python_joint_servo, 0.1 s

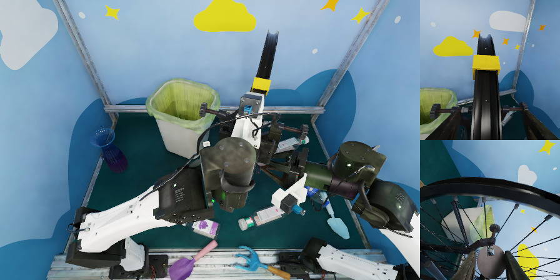R joints 44 52 81 -42 -19 -88, 168 -78 431, 45 86 -24, 22 15 96, 32. L joints -81 88 118 -25 -58 -2, 202 -29 563, 92 -38 3, -38 -92 10, 68. Camera -101 86 870, 61 -4 -79, -3 -100 3
right.servo_j([0.765, 0.912, 1.408, -0.733, -0.335, -1.535])
right.gripper.move(0.032)
left.servo_j([-1.419, 1.541, 2.065, -0.435, -1.018, -0.035])
left.gripper.move(0.068)

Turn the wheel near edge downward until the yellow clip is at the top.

right.gripper.move(0.027)
left.servo_j([-1.419, 1.543, 2.084, -0.456, -1.022, -0.023])
